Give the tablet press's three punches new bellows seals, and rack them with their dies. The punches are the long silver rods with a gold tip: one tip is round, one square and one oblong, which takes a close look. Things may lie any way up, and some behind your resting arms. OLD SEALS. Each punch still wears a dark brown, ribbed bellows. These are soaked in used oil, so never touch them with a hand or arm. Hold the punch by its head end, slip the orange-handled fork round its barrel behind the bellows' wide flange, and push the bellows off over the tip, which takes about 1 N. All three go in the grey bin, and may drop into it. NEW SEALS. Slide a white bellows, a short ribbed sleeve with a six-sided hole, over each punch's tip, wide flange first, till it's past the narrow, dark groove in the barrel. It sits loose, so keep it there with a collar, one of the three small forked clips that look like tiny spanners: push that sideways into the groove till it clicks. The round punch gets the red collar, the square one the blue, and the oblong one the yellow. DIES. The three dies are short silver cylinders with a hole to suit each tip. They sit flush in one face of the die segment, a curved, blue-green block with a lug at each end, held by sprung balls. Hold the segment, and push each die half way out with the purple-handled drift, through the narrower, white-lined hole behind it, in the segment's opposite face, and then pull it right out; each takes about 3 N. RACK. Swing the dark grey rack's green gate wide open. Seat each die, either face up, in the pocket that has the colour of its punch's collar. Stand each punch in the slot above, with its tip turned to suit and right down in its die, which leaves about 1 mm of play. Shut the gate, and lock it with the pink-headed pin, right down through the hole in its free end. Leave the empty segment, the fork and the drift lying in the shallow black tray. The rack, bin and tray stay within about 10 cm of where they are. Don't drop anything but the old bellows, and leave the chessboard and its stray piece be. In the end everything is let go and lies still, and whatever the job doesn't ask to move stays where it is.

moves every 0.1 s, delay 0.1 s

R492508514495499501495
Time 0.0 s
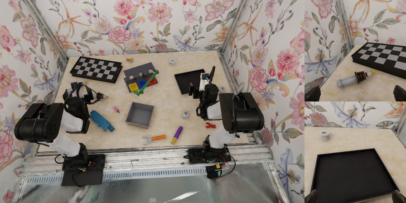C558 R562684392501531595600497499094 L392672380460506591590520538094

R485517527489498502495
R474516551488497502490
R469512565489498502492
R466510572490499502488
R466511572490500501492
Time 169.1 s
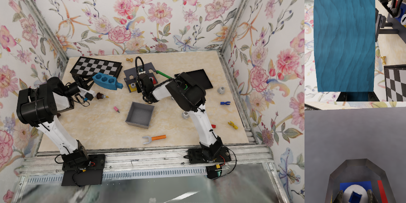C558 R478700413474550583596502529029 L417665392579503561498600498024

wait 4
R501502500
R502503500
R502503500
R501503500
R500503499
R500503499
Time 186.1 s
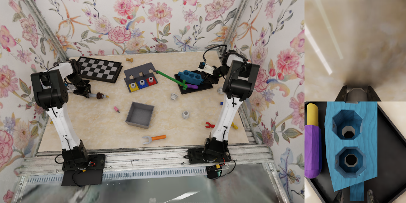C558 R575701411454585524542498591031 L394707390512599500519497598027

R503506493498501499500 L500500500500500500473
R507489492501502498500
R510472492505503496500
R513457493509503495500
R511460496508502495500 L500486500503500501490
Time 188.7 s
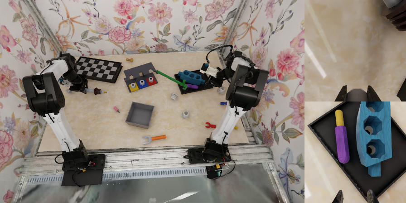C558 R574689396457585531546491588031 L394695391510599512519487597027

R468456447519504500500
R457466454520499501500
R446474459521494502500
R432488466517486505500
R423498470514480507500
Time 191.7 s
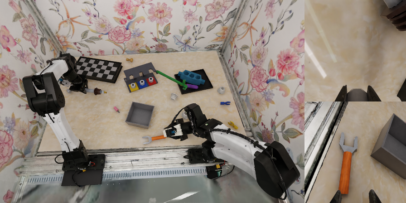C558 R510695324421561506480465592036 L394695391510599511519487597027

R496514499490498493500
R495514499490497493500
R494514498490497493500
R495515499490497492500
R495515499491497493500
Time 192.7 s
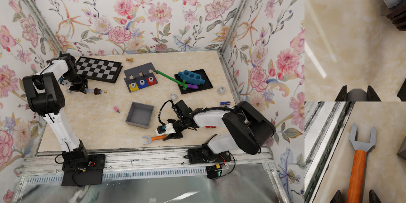C558 R506706323434573482469495595036 L394695391510599511519487597027

R502507496496499496500
R503505495497499497500
R503503496498499498464
R504504495498500498464
R505505494498500498485
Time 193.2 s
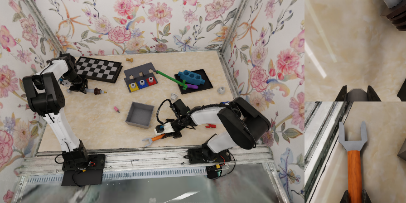C558 R505707323435573480469497595016 L394695391510599511519487597027

R505505494498500497485
R505505494498500497485
R505505495498500497490
R505504497498501498490
R505504497
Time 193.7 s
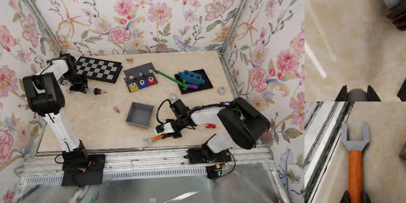C558 R505707323435573480468498595016 L394695391510599511519487597027

R505496497503501501490
R504487498508500505490
R503477499514500509490
R499469505518500513490
R497468507519500513490
R497472506518500512490
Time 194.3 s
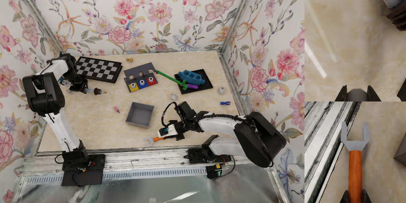C558 R506701321429569488469484594016 L394695391510599511519487597027

R498482505512500508490
R498490505507500505490
R498494506504500502490
R497495505503500502490
R497494506504500502490
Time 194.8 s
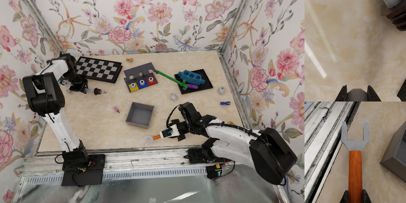C558 R506696321423564495471472592016 L394695391510599511519487597027

R497494506504500503490
R497494506504500503490
R497494506504500502490
R497495504503500502490
R498496503
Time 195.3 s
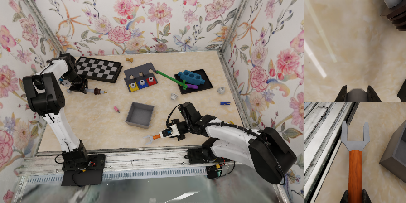C558 R506696322423564496471472591016 L394695391510599511519487597027

R498497502
R499498501
hold
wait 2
R510498506493515498490 L504488507512510511490
R521497512486531495490 L508476515524520521490
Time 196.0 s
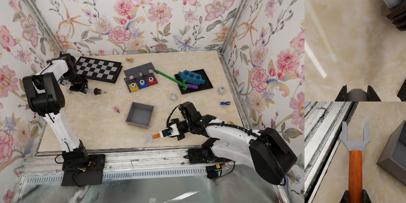C558 R506695322422563496471470591016 L394695391510599511519487597027

R530483523484545499490 L523456507534529528490
R536476529483552502490 L536435506542535531490
R530465534482548503490 L540424503548534531490
R521455536482541503490 L539424502550531530490
R505465530481525499490 L537426500551527528490
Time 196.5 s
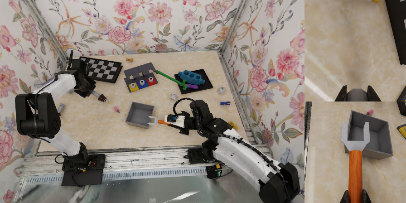C558 R514681333425559530521477595016 L407683383491589544560469574027

R493481522482513496490 L538425499553524526490
R486497514484504494490 L540418495556521522490
R483502510487500493490 L542411492558518518490
R489499506493499496490 L543406486558514512490
R495496504 L544403480557511507490
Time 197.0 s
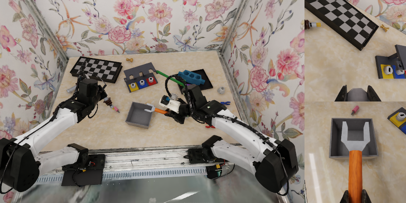C558 R509674342432569526532495595016 L427666373496551586590465525027

R500497501 L545409475552508501490
L545414471546505497490
L542432470537501496490
R500498500 L539448470530499497490
R500498501 L543474470521498500490
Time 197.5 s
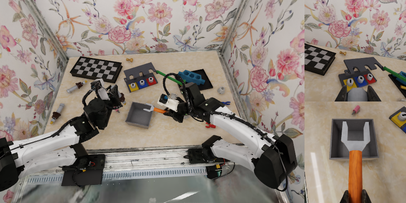C558 R509674342433570525531496595016 L451647362515506599596474487027

R500498501 L548491469514500503490
L546507475508500506490
L541517483505500508490
L528515495503497506490
L521511501503497504490
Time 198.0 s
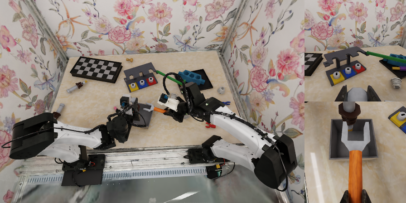C558 R509674342433570526532496595016 L473660352522504597597499478027

L511495502503497497490
L507484501504498492490
L505478500504499490490
L506477500504499490490
L506479500503499490490
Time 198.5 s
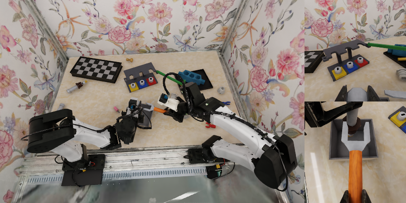C558 R509674342433570526532496595016 L476666353520506598598508480027

L505480499503499491490
L504483499503500492490
L502488499502500494490
L501492500501500496490
L501495500
